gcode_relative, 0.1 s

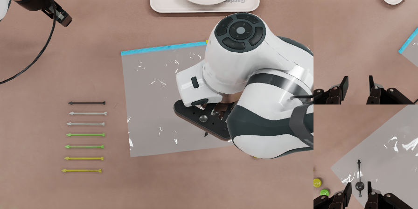R 279 -106 71, 1 -1 -100, 47 88 -1, 32. L 499 267 126, 20 -16 -97, -65 -76 0, 40. Camera -1 0 865, 35 3 -94, 3 -100 -2

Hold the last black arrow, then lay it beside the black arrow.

T1 G91 G1 X-1.5 Y0.5 Z-5.9 A0.1 B0.2 C-0.1 S32.8
T2 G91 G1 X0.0 Y0.0 Z0.0 A0.0 B0.0 C0.0 S40.0
